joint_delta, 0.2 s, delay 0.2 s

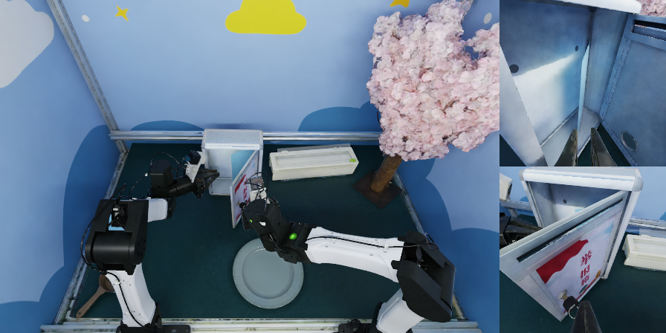R joints 59 95 62 3 39 19, 327 34 209, 88 26 -39, 28 -96 0, 0. L joints -1 108 53 39 53 8, 458 158 166, 56 -81 -17, -82 -57 8, 13. Camera -125 56 895, 64 -2 -76, -1 -100 1

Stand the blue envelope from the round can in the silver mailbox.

L539371408447520564499
